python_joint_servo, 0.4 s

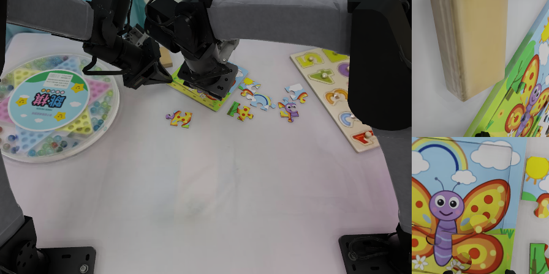R joints 49 131 108 -62 22 78, 350 -5 42, 32 -19 -93, -51 -86 0, 40. L joints -15 119 73 -20 37 -35, 403 97 17, 15 -66 -74, 14 -72 68, 0. Camera -61 44 533, 50 -5 -86, -5 -100 3
right.servo_j([0.851, 2.278, 1.878, -1.076, 0.388, 1.362])
right.gripper.move(0.040)
left.servo_j([-0.267, 2.081, 1.277, -0.341, 0.652, -0.616])
left.gripper.move(0.000)

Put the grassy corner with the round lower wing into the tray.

right.servo_j([0.863, 2.318, 1.934, -1.124, 0.412, 1.435])
right.gripper.move(0.037)
left.servo_j([-0.269, 2.088, 1.291, -0.373, 0.630, -0.617])
